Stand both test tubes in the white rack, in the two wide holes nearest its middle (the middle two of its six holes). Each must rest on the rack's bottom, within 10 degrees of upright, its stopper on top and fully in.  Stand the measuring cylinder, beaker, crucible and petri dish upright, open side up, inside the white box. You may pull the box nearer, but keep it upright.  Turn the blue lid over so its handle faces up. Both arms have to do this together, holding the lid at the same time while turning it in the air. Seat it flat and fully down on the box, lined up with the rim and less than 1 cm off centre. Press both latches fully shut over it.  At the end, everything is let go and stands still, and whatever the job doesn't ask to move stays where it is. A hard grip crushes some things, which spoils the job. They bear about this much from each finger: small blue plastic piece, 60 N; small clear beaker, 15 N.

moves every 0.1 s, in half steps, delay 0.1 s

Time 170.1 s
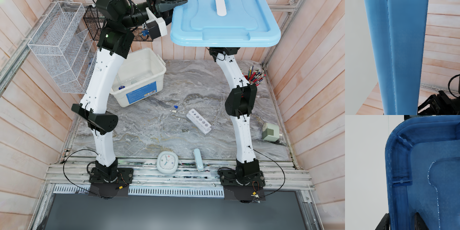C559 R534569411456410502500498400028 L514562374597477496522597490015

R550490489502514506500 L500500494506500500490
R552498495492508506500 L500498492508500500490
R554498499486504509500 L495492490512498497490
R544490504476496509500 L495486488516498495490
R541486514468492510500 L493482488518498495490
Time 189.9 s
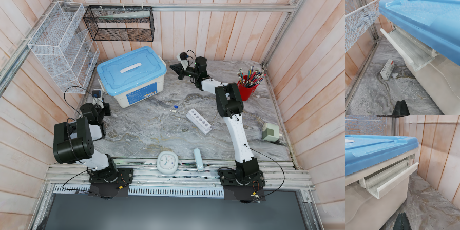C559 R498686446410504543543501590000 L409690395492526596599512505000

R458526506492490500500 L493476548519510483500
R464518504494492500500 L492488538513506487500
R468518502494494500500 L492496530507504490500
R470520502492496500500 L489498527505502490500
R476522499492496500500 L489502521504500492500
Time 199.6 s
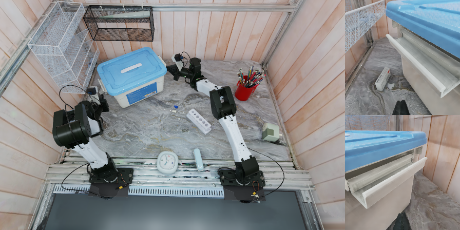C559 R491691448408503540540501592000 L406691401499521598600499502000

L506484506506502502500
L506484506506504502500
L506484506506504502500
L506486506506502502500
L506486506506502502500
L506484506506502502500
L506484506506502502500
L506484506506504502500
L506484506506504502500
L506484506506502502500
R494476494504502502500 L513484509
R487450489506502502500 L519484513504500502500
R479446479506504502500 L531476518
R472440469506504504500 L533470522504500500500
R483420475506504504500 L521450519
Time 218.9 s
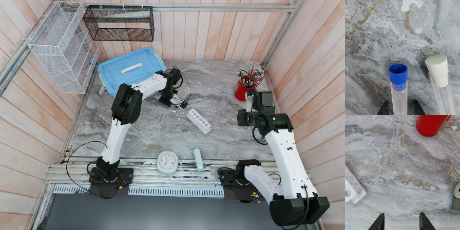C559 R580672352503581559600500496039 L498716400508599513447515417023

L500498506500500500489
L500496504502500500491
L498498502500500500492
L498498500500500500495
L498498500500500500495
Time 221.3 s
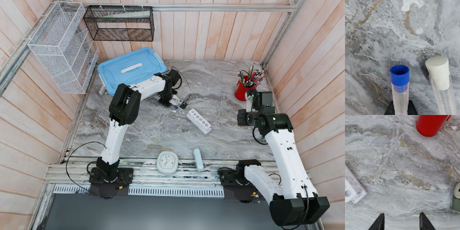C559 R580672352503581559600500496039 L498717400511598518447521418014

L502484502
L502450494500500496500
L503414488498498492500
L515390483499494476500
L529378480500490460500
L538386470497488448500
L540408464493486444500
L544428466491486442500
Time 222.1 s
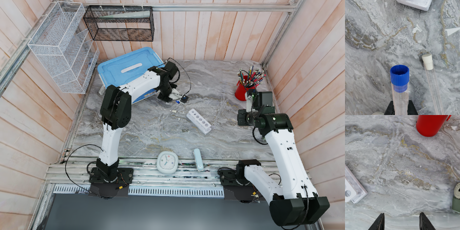C559 R580672352503581559600500496039 L501699395527595518454529416014

L551432473491488440500
L559428475493490438500
L563418477495490436500
L567416472497490436500
L569412470497492434500
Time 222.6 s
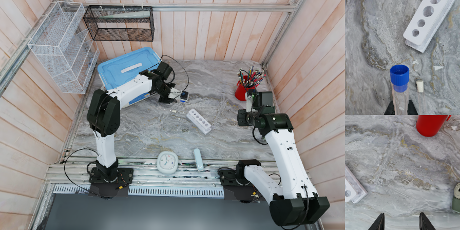C559 R580672352503581559600500496039 L509688386556582516474535410014

L569412470497494434500
L571410470497494434500
L573408470497496434500
L571406470497494434500
L567404472498494432500
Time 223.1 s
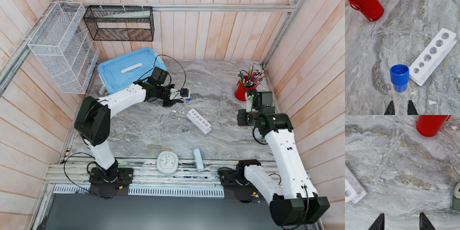C559 R580672352503581559600500496039 L516679379576563516491535407014

L563402473498494432500
L561400479500490432500
L557396485502488432500
L555400485502486432500
L551400485502486432500
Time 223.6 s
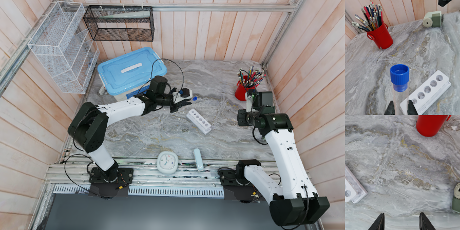C559 R580672352503581559600500496039 L526671372592534520510527404014

L549408485500484432500
L545414488498482432500
L542424490498482432500
L536436492494482432500
L524454501495484440500
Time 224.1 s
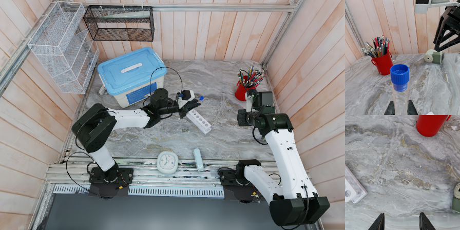C559 R580672352503581559600500496039 L534665366597508524523516404014

L516462505495484446500
L507470512500486460500
L505478512503490472500
L501480510505492480500
L502484508505494486500
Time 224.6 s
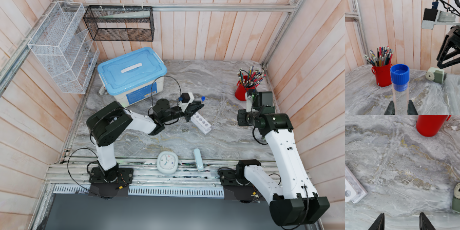C559 R580672352503581559600500496039 L537665366595491531531504405014

L502492506505496490500
L504500506504498494500
L504508506502498498500
L504512504502498500500
L504512504502500502500
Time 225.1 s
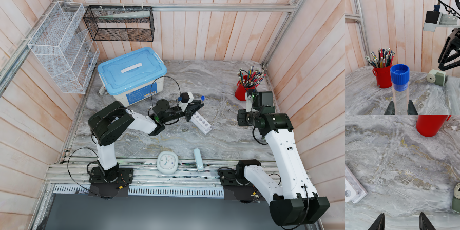C559 R580672352503581559600500496039 L537665366594490531532504405014

L504512504
L504510504
L504506506
L504504506
L504502504
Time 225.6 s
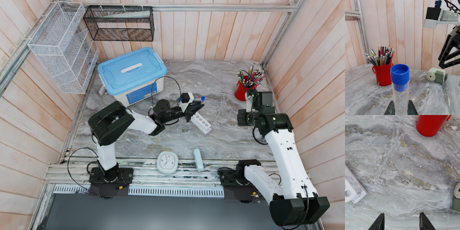C559 R580672352503581559600500496039 L537666366595492531532503405014

L504498504
L502498504
L502498504
L502498504
L504498504
L504498504
L504498504
L502498504
L502498504
L502494504506498496500
L502490502506498496500
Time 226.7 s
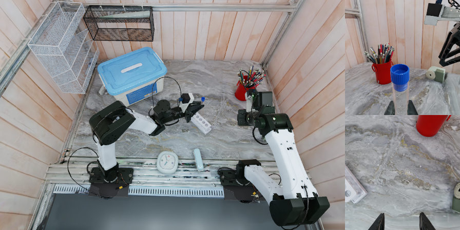C559 R580672352503581559600500496039 L537667366595493531532503405014

L502490502506498496500
L502490502506498496500
L502490502506498496500
L504494504506500496500
L506500504504500498500
L512506505
L514508507504500498500
L516508507504500500500
L516500507
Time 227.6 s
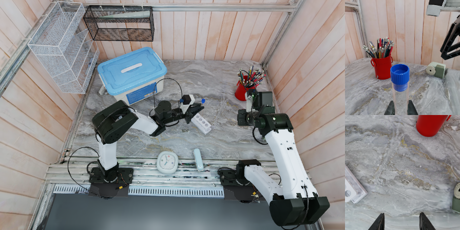C559 R580672352503581559600500496039 L538673367595497532532501405014

L514496505506500496500
L514502505504500498500
L512504503
L512502503504500498500
L512494503506500496500
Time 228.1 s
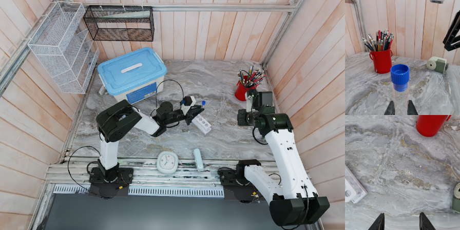C559 R580672352503581559600500496039 L539678367595500532532500405014

L512492503506500496500
L512494503506500496500
L512490503506500496500
L512488503506500496500
L512484503508500496500
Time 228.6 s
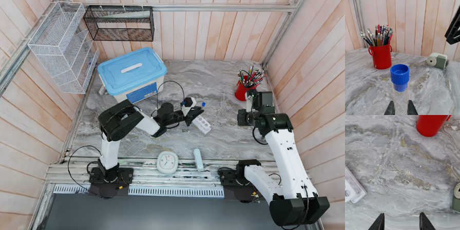C559 R580672352503581559600500496039 L539680367595502532532499405014

L510488503506500496500
L506494502
L506496502504500498500
L506492502
L506490502506500496500
L506490502506500496500
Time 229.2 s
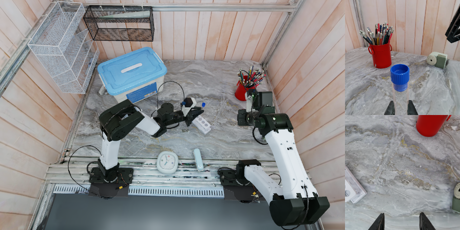C559 R580672352503581559600500496039 L539681368595503532532499405014

L506490502506500496500
L506490502506500496500
L506490502506500496500
L506488502506500496500
L504484502506500496500
L504482502506500496500
L504484502504500496500
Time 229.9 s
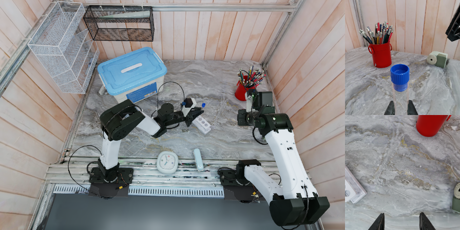C559 R580672352503581559600500496039 L539682368595503532532499405014

L504484502
L504484502
L504484502
L508488504504500496490
L510492505
L513500509
L515510509502500500490
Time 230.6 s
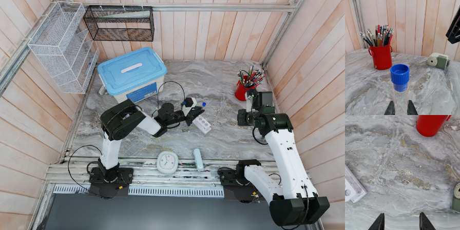C559 R580672352503581559600500496039 L540681368595501532532500405014

L512510507
L508504504500500502490
L506500502
L504498502
L504498500500500500520
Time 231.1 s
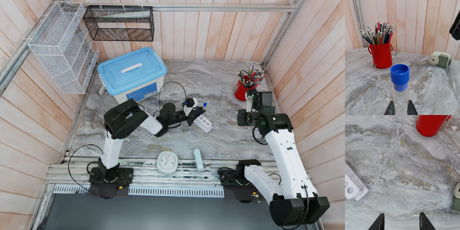C559 R580672352503581559600500496039 L541683369595502532532500405014

L504500500500500500520
L504500500500500500515
hold
hold
hold
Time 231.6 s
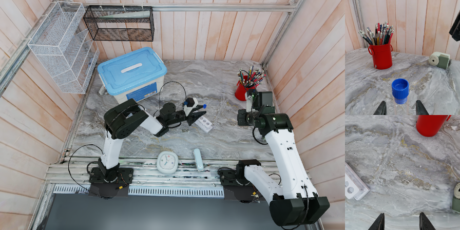C559 R580672352503581559600500496039 L542683369595502531531500405032

L488504493498500508500
L471506487497502514500
L453502480497502518500
L439488477499504518500
L433480484503506524500
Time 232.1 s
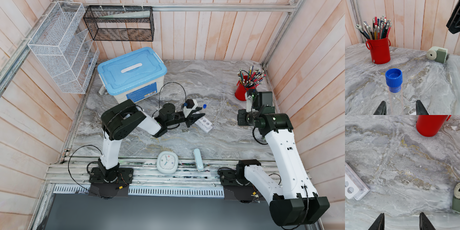C559 R580672352503581559600500496039 L539684367595507530530501405032

L428486494504506534500
L434492503506506544500
L442502503507508550500
L444518507505510556500
L443524511503510560500
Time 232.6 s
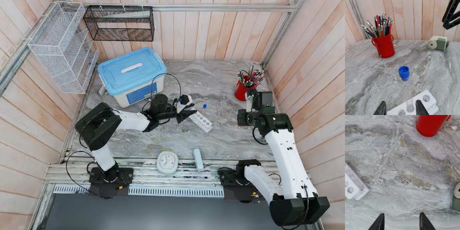C559 R580672352503581559600500496039 L529677368593524529526514404032

L433530516501508562500
L427534516501506564500
L423542514501506564500
L421548514499506566500
L419550514499506566500
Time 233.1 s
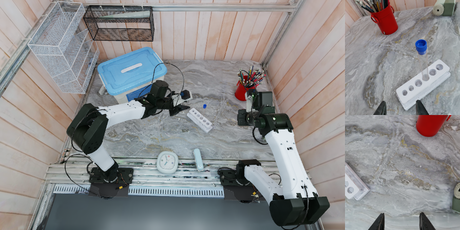C559 R580672352503581559600500496039 L520680375580552528516527405032

L417552516497506566500
L415560517496508568500
L411566517494506568500
L409560515496506568500
L409554515497508566500
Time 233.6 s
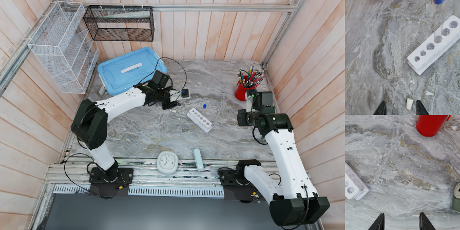C559 R580672352503581559600500496039 L511684381562573529503534406032

L411552517497508566500
L411554517497506566500
L417564512497506566500
L422570506497508566500
L440578503499504550500
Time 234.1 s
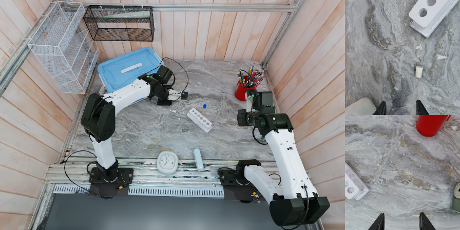C559 R580672352503581559600500496039 L500693389532590530484536408032

L456582500500502532500
L466566494499500518500
L473556487497500512500
L486534495498498506500
L494518498498498500500
